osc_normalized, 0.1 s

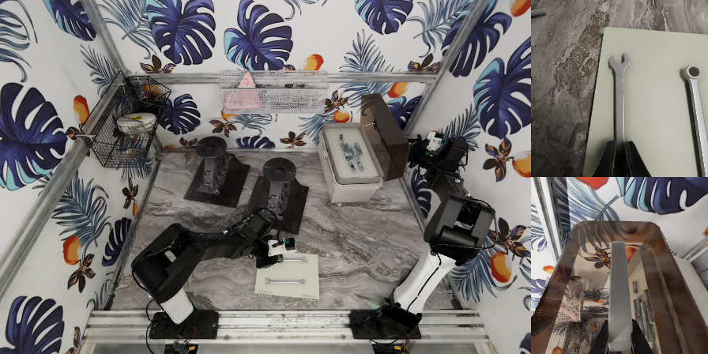R 554 -436 250, 88 45 -15, -2 -29 -96, 18. L 201 9 24, 0 -64 -77, -100 -1 1, 8. Camera -131 64 893, 63 0 -78, 0 -100 1

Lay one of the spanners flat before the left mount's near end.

[0.000, 0.019, 0.000, -0.074, 0.006, -0.007, 0.73, 0.022, 0.048, 0.104, -0.017, -0.012, 0.030, 1.00]
